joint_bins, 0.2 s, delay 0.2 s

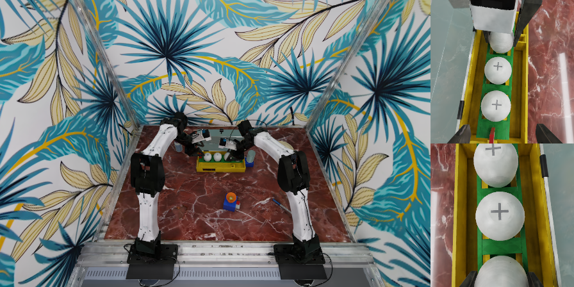R joints 23 133 114 -53 -31 -58, 448 -26 80, 3 58 -82, 100 -8 -1, 44. L joints -10 124 113 -67 40 71, 438 113 148, 3 -66 -75, -100 -8 3, 58. Camera -106 55 889, 62 -1 -78, 0 -100 1

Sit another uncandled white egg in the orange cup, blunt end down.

129 118 130 117 127 127 111 128 128 128 128 128 128 160
